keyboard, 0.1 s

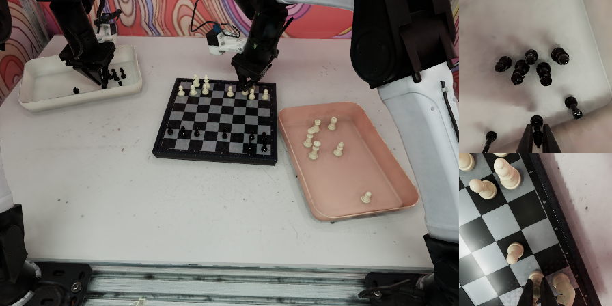R 37 436 586, -22 97 13, 50 -1 86, 8. L -305 446 618, 1 99 11, 98 1 -18, 8. Camera 483, 0 75 66, 100 0 0

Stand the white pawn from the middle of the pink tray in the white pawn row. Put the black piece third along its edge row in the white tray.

R> x5 L> x4
